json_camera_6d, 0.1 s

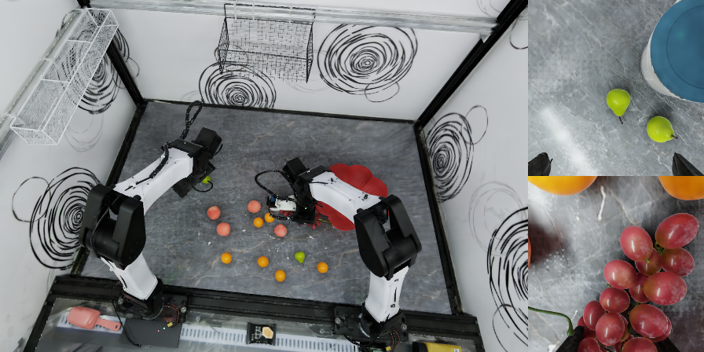R 123 129 924, 0 49 87, 15 -86 49, 46. L -237 10 893, -35 22 91, 65 -65 40, 89. Camera 896, 2 -48 -88
{"right": {"position": [0.123, 0.129, 0.924], "rotation": [-0.989, -0.132, 0.069, 0.149, -0.861, 0.485], "gripper": 0.046}, "left": {"position": [-0.237, 0.010, 0.893], "rotation": [-0.676, -0.731, -0.087, 0.647, -0.647, 0.403], "gripper": 0.089}}

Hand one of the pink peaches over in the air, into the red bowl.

{"right": {"position": [0.115, 0.133, 0.912], "rotation": [-0.988, -0.138, 0.074, 0.156, -0.860, 0.487], "gripper": 0.028}, "left": {"position": [-0.168, 0.027, 0.878], "rotation": [-0.411, -0.904, 0.120, 0.891, -0.370, 0.263], "gripper": 0.080}}
